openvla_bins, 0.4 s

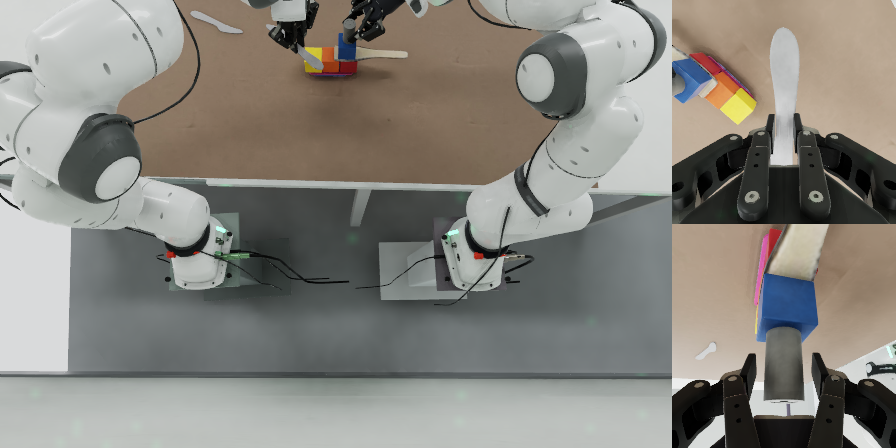R 36 -517 1012, -69 32 65, 23 95 -22, 52. L -93 -428 899, -2 22 97, -69 70 -17, 21. Camera 1028, 1 -22 -97

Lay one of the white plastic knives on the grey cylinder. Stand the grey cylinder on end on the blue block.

151 116 100 128 128 128 151 128 128 128 128 128 128 1
